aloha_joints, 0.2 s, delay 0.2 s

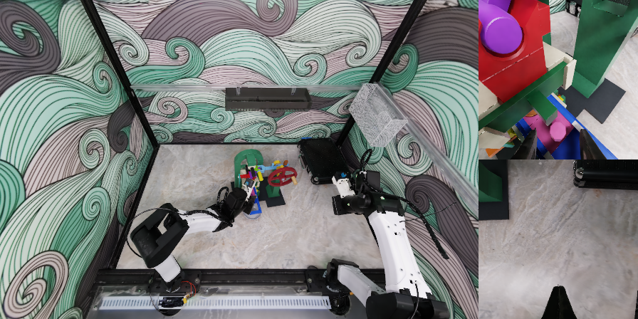R joints -10 59 59 -64 -9 -17, 235 -321 190, 46 6 -88, 14 -99 0, 0. L joints -47 95 41 23 -10 -7, 325 4 99, 71 -49 -50, -57 -82 1, 41. Camera -126 57 887, 64 0 -76, 0 -100 0
[-0.818, 1.657, 0.719, 0.400, -0.177, -0.115, 0.44, -0.179, 1.036, 1.037, -1.122, -0.149, -0.289, 0.00]

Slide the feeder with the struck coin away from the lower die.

[-0.817, 1.660, 0.720, 0.406, -0.173, -0.111, 0.39, -0.179, 1.036, 1.037, -1.122, -0.149, -0.289, 0.00]
